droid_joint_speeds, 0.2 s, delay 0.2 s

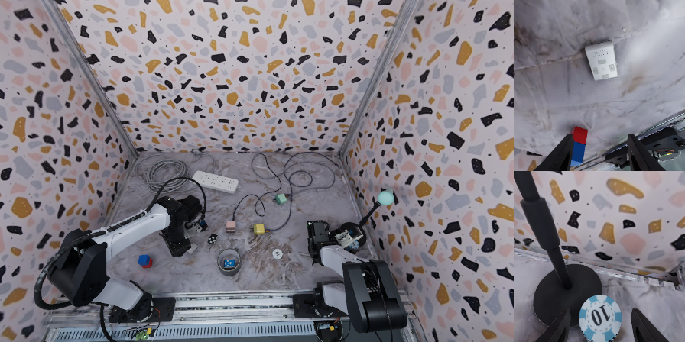R joints 4 70 13 -4 65 62, 192 -447 75, 25 -91 -34, -96 -27 1, 60. L joints -32 86 57 -70 -6 22, 182 215 80, -8 19 -98, -81 -58 -4, 53. Camera -135 -52 887, 65 -4 -76, -3 -100 3

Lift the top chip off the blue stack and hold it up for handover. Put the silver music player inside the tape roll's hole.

[0.00, 0.00, 0.00, 0.00, 0.00, 0.00, 0.37, -0.01, 0.00, -0.07, 0.20, 0.09, -0.20, 0.46]
